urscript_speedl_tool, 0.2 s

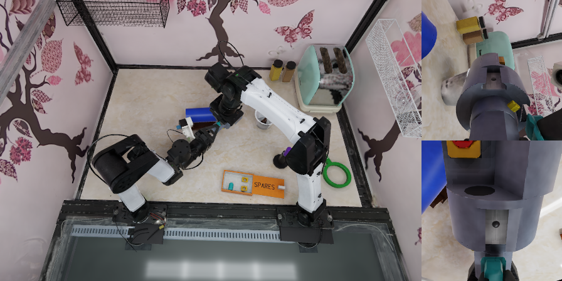R 25 683 434, -19 98 10, 72 21 -66, 11. L 4 728 424, 67 3 74, 19 -97 -12, 34. Camera 875, -2 89 46, 100 2 0

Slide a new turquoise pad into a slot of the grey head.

speedl(in_tool([0.005, 0.002, 0.005, -0.01, 0.02, 0.02]), a=5) # right
rq_move(255) # right
speedl(in_tool([0.000, 0.000, 0.000, 0.00, 0.00, 0.00]), a=5) # left
rq_move(255) # left
